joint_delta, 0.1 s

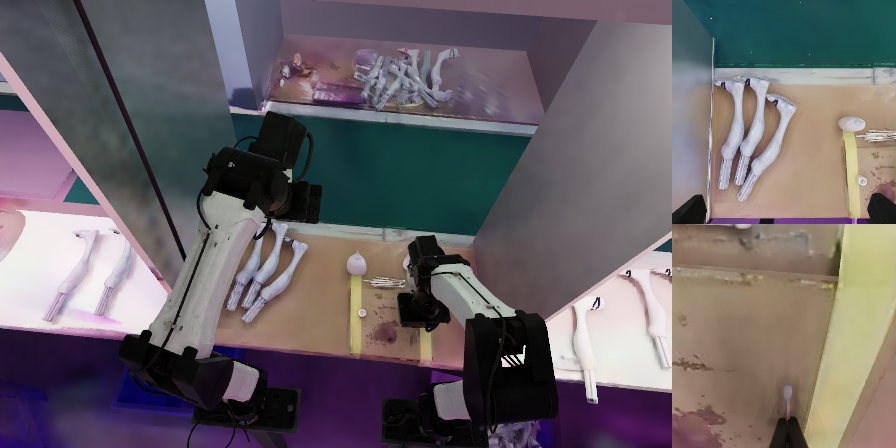R joints 10 80 41 -51 0 5, 200 -152 25, 0 0 -100, 10 -99 0, 3. L joints -15 78 99 -83 -7 -13, 284 137 304, 48 0 -88, 0 -100 1, 95. Camera -158 19 902, 57 3 -82, 9 -100 3

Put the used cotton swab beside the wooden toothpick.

R498474568402501498497
